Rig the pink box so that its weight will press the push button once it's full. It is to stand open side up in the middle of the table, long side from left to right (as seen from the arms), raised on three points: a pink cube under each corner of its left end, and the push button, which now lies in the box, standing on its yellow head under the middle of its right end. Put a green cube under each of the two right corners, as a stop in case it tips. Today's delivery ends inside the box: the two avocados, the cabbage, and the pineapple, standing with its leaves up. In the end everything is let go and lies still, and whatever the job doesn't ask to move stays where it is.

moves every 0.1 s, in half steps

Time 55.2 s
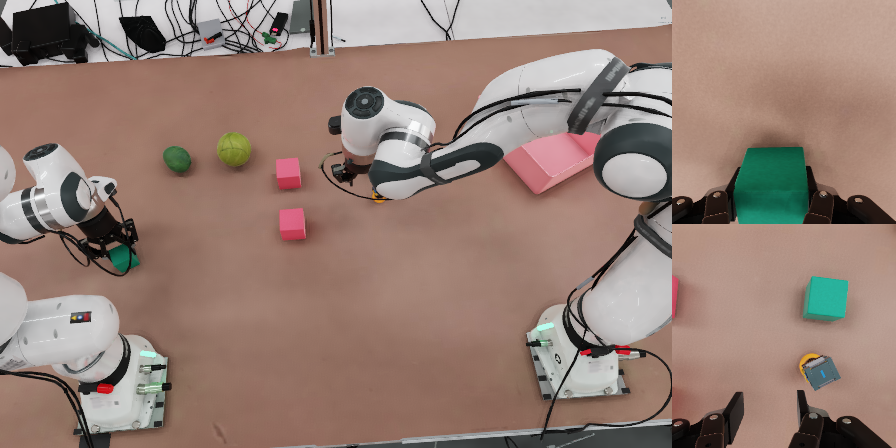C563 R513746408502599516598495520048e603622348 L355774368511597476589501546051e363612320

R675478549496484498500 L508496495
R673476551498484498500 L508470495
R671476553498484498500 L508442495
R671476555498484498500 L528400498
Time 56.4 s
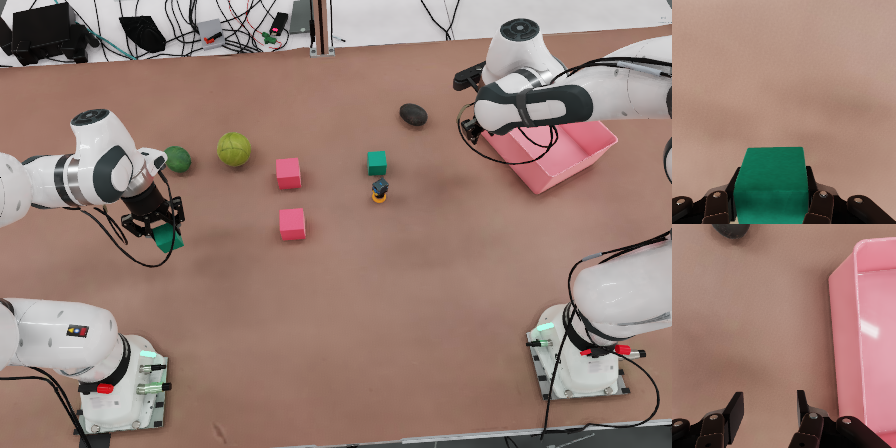C563 R590740435508599507590490542048e624612336 L395749371510597478593499536051e371610294

R619478546498488496500 L668490539494508504490
R597480542498488496500 L672498541492506501490
R582480539498490496500 L675504545492506501490
R562482534500492496500 L679506548492506501490
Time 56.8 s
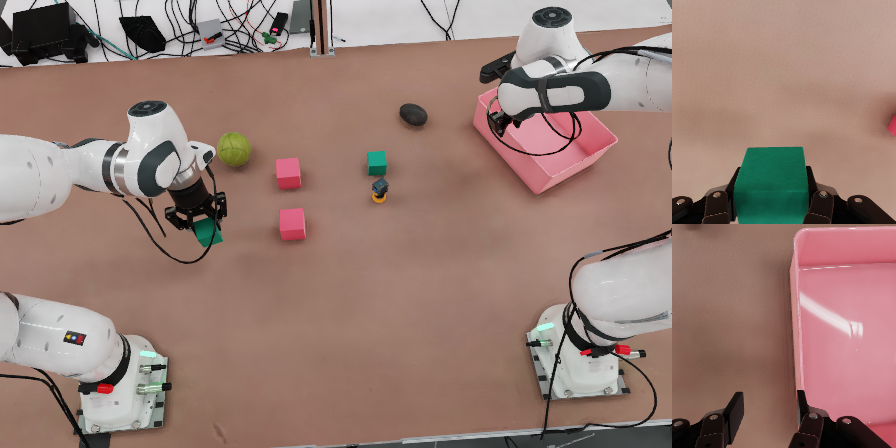C563 R606738440510599505588489545048e626612336 L420747373508597478595499530051e375610302

R548484531500492496500 L681508550492506501490
R530488526502494498500 L683508552494506502490
R519490521 L679510554494506502490
R511492519 L675510555496508504490
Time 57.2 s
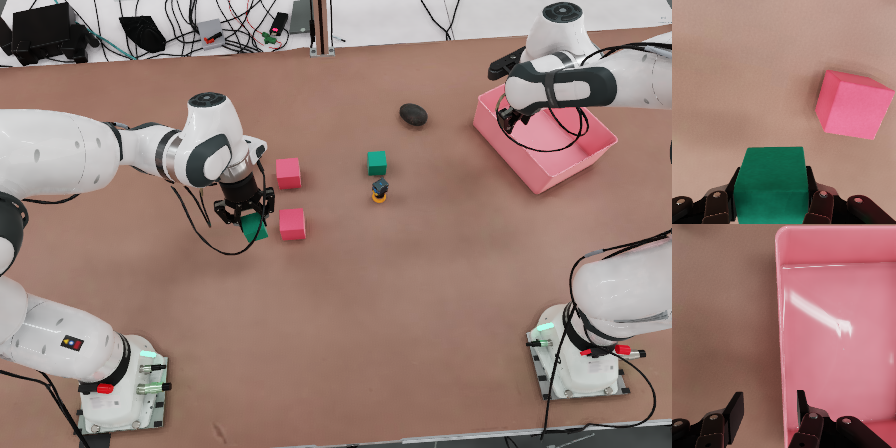C563 R610737441510599505588489547048e627612337 L444747375509597476597498526051e381612314

R507492518 L671510559498508506490
R507492518 L670510561497508508490
R507492518 L670510561497508508490
R507494516 L670512563497510510490
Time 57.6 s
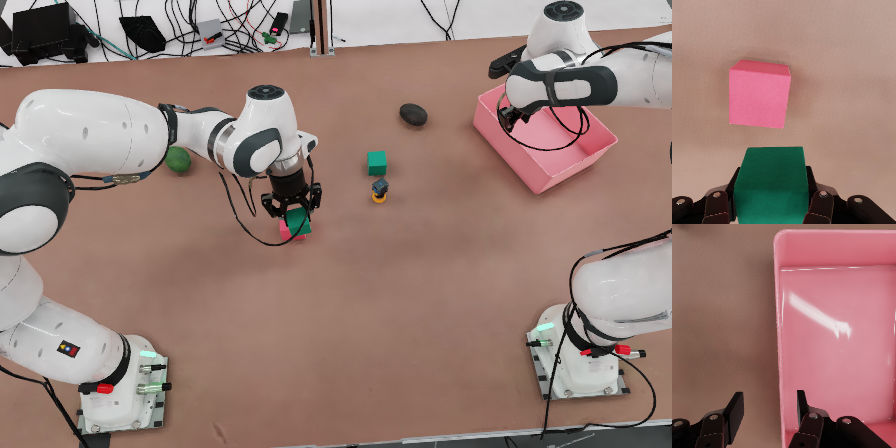C563 R610737442510599506587489547048e627612337 L474747379508596475598497519051e391619330

R505496512 L668514565499510510490
R501500508 L668520567499508510490
R500502504 L668526571499508510490
R498504502 L664544575501506510490
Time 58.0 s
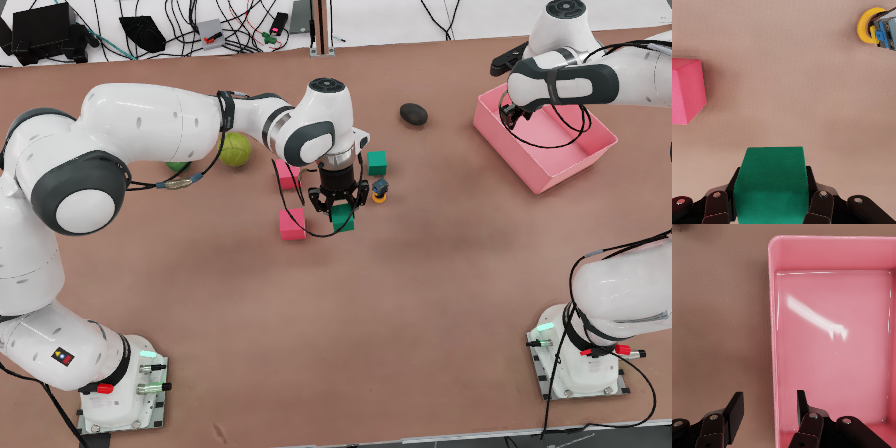C563 R611736443510599507587488548048e627612337 L497747380507596473599497513051e402629340

R496506502 L659562578503506510490
R498506502 L635590577503504510490
R498506502 L613612575503502510490
R500504502 L572618571505498510490
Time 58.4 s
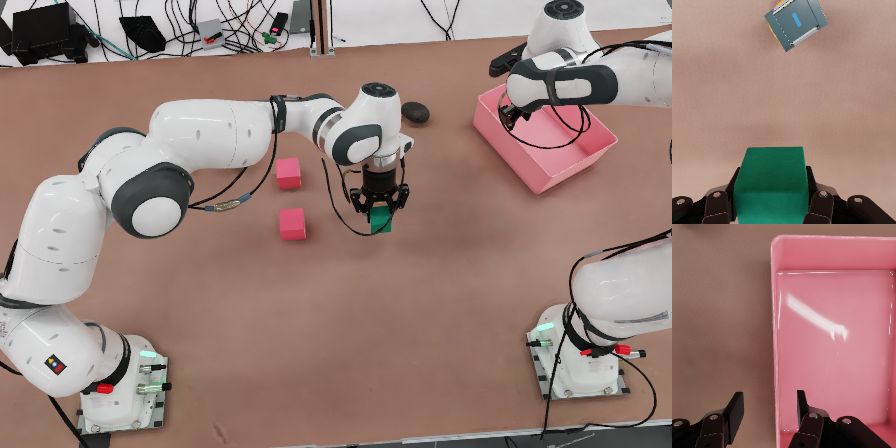C563 R611736443510599506587488548048e627612337 L521754383505596471600496506051e418649348

L540614569505496510490
L510594565507494510490
L492572560507494510490
L484550557509494511490
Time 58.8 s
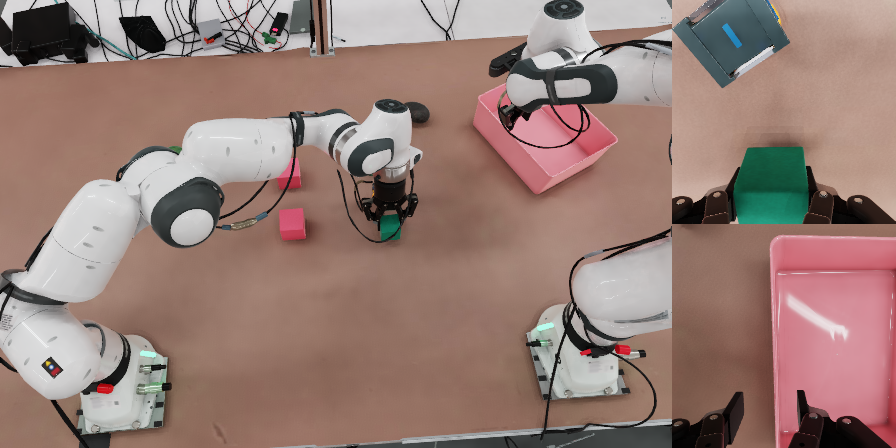C563 R611737443510599506587488548048e627613338 L528770385505595469600497507051e426665351

L480538555509496511490
L481526551511496511490
L479520549511496511490
L479518547509496511490
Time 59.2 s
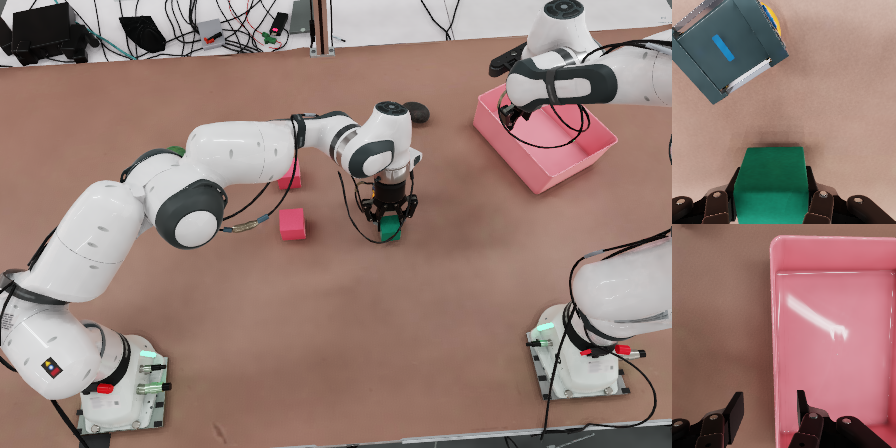C563 R611737443510599506587488548048e627613338 L528772385505595470600497507051e426667351

L479516547509496509490
L477516549509496509490
L477516549509496511490
L481514541507496508490
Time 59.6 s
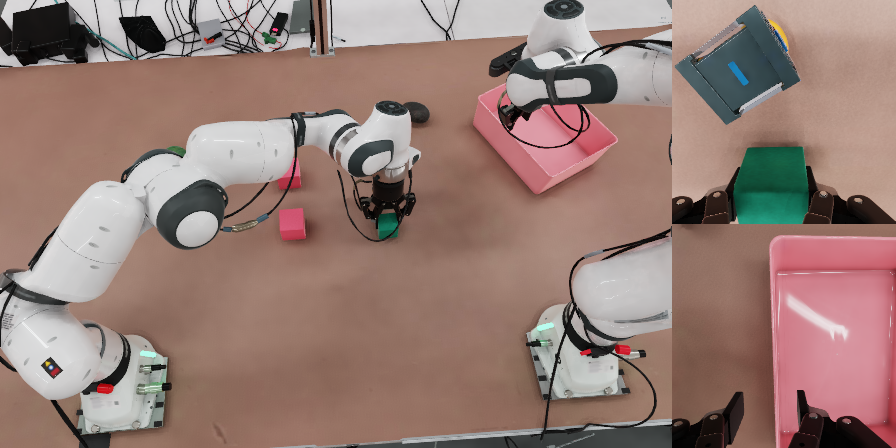C563 R611737443510599506587488548048e627613338 L527773389503596472600499507051e426668351

L490510529506496506490
L497504516
L500500506
hold
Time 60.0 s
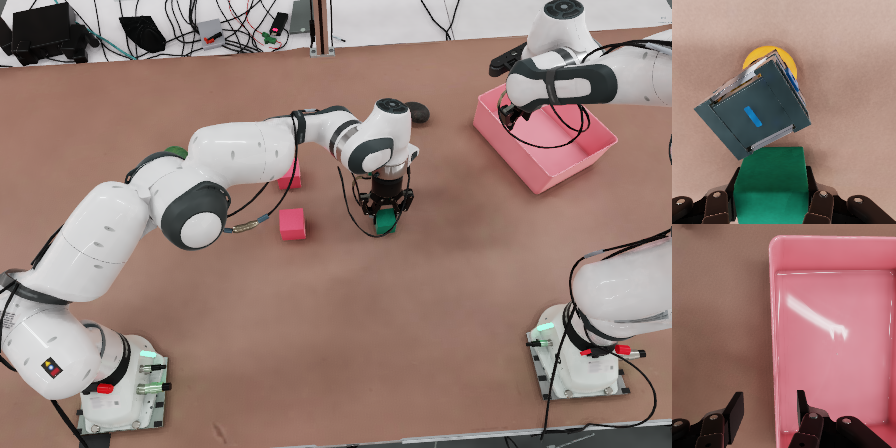C563 R611737443510599506587488548048e627613338 L526774392501597474600501509051e427670352

L500498496
L500498496
L500498494
L500498496
L500498496
L498498496
hold
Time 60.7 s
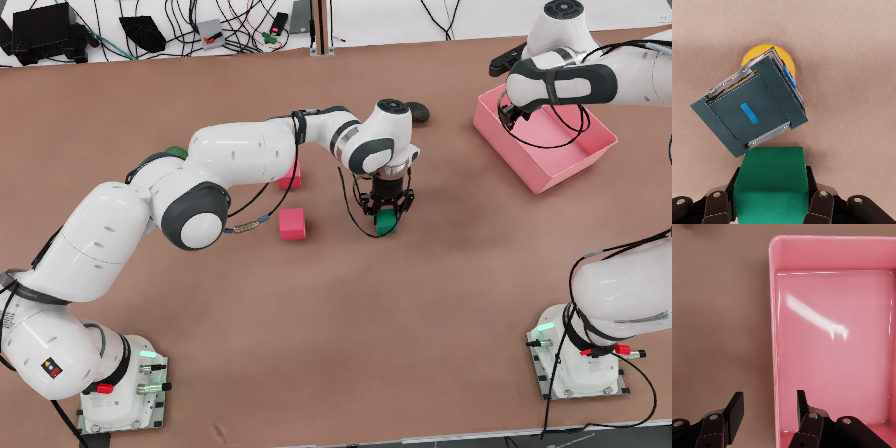C563 R611737443510599506587488548048e627613338 L526774392501597474600501509051e427670351

hold
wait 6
R502522500 L498498498500500500524
R504544502 L498498500500500500524
R506578504 L498498500500500500524
